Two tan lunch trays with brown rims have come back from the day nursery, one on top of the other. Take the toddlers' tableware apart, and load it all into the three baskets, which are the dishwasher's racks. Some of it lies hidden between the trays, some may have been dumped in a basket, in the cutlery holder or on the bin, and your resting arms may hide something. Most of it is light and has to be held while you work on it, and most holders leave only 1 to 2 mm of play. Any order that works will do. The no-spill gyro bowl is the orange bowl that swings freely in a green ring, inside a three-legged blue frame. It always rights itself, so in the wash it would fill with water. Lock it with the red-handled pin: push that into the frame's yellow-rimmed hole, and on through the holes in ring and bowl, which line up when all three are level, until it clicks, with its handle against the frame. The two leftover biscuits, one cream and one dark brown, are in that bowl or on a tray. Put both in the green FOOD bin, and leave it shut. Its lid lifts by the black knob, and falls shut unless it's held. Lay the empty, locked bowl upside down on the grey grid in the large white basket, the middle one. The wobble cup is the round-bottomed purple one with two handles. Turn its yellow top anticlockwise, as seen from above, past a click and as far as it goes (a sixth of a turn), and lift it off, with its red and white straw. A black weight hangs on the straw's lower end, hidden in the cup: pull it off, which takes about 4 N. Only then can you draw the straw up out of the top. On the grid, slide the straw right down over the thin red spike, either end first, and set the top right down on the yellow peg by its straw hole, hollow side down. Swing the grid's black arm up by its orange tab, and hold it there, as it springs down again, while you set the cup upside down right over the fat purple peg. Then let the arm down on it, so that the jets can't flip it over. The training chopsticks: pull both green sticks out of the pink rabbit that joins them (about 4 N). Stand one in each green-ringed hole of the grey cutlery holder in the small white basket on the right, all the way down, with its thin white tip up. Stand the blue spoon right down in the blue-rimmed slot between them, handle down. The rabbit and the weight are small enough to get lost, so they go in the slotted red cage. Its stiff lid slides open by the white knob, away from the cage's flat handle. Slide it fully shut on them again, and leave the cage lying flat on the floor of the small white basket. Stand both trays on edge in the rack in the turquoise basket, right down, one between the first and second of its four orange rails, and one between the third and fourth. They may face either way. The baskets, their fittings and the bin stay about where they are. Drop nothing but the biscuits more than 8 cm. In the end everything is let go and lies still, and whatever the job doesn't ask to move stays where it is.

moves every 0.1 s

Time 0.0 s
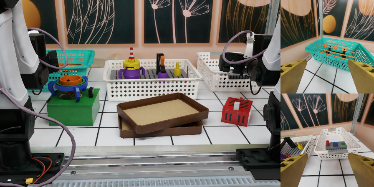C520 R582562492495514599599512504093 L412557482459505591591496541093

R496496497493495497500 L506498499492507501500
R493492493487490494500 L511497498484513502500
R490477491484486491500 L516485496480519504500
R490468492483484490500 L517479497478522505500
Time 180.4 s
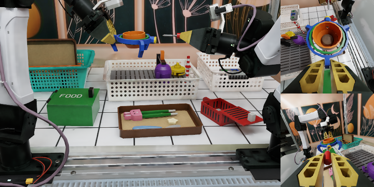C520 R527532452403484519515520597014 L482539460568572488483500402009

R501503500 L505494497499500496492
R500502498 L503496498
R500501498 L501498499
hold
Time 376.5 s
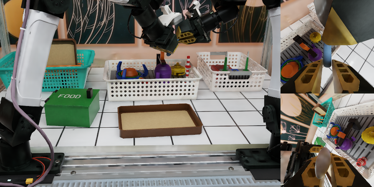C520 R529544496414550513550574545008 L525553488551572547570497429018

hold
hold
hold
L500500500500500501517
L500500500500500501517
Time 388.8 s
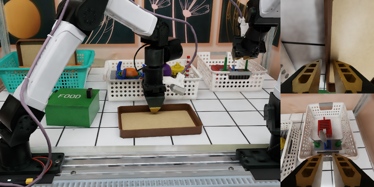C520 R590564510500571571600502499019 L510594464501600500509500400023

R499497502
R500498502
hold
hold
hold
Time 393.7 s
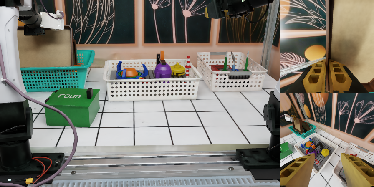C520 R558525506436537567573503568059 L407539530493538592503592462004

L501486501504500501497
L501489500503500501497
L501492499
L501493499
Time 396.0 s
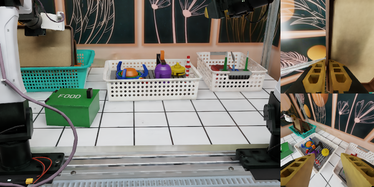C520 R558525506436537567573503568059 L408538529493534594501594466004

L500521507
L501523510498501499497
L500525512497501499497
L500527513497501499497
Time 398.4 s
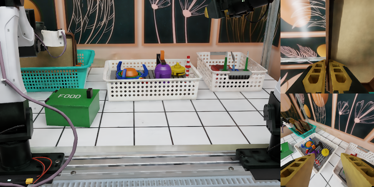C520 R558525506436537567573503568059 L410542521494501600496600499004

L495513499499500497497
L495513499499500497497
L495513500499500497497
L497512500
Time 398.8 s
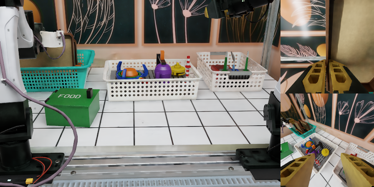C520 R558525506436537567573503568059 L409543521493500600498600500004

L499510501
L500504500
L500502500
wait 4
L500506500
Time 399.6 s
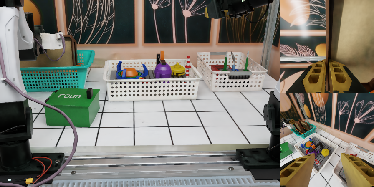C520 R558525506436537567573503568059 L409545521494501600499600499004

L500510500501500500497
L500515499
L500516499
L500515499
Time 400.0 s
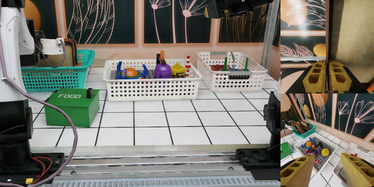C520 R558525506436537567573503568059 L409550521494501600500600499004

L500515499
L500509499
L500503499
L500502500500500501514
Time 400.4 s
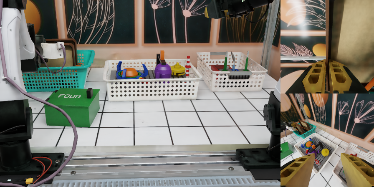C520 R558525506436537567573503568059 L409553520494500600500600500004

L500502500500500501511
L500502500500500501508
L499505500
L499507500
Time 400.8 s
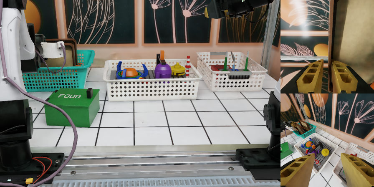C520 R558525506436537567573503568059 L409552520494498600499600502014

L499506500
L500505493
L501504486
L502499481
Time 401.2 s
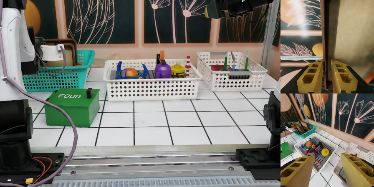C520 R558525506436537567573503568059 L409554518494499600500600501014

L502490480
L502479480498500500500
L501468482
L503458477498500500515
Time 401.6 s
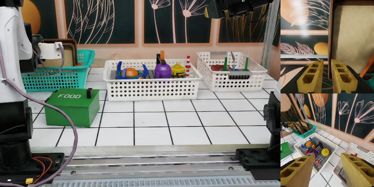C520 R558525506436537567573503568059 L409551513494500600500600500014

L505459470498500500515
L507473466496500500536
L506487469495501499529
L505497474494501499515
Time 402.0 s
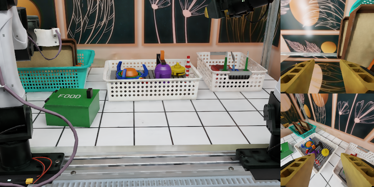C520 R558525506436537567573503568059 L411537503494497600499600503056

L504501482494500499500
L504498484496500500500
L504494485
L504493485
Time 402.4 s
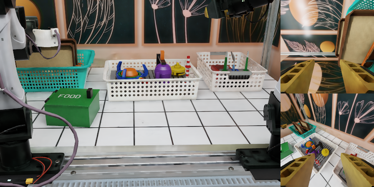C520 R558525506436537567573503568059 L411537499494499600500600501057

L504492486
L503493487
L503495488
L503495488499500500500
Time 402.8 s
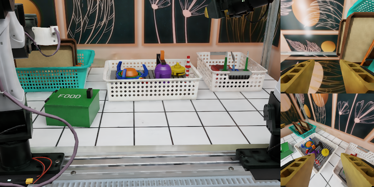C520 R558525506436537567573503568059 L412535496494499600499600501057

L502496489
L502497491
L501497493
L501496495
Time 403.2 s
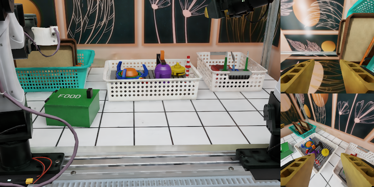C520 R558525506436537567573503568059 L412535495494499600499600501057

L501496495
L502496495
L502496495
L501496496
L501500498
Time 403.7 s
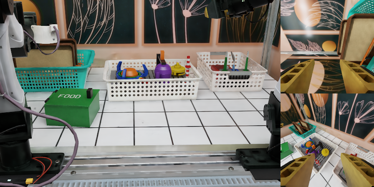C520 R558525506436537567573503568059 L412534494494498600499600502057

L501503499
L500502500
hold
hold
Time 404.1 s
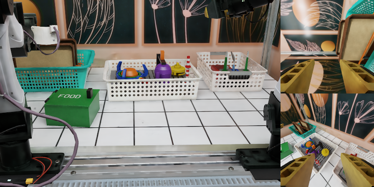C520 R558525506436537567573503568059 L412535494494500600500600500057

hold
L500498500
hold
hold
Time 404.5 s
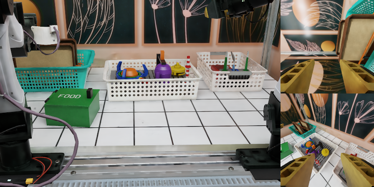C520 R558525506436537567573503568059 L412535494494500600500600500057

hold
hold
hold
L500498500
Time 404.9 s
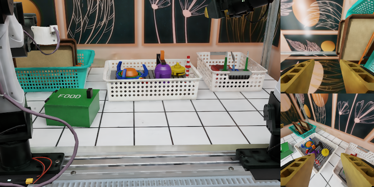C520 R558525506436537567573503568059 L412535494494500600500600500057

hold
hold
hold
hold
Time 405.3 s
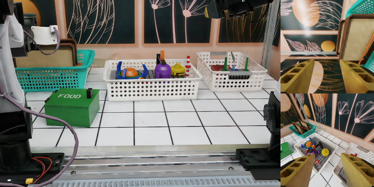C520 R558525506436537567573503568059 L412535494494500600500600500057

hold
hold
hold
hold
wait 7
done
